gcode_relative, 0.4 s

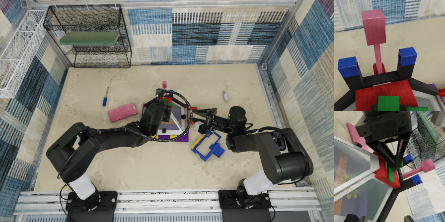R 318 -114 151, 44 89 -13, 57 -17 80, 33. L 386 12 149, 89 -27 -37, -29 -96 1, 17. Camera -102 -11 898, 51 1 -86, -1 -100 -2

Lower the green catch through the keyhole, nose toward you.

T1 G91 G1 X0.0 Y0.0 Z0.0 A0.0 B0.0 C0.0 S33.3
T2 G91 G1 X0.6 Y1.8 Z-0.2 A0.1 B0.1 C-11.7 S0.0
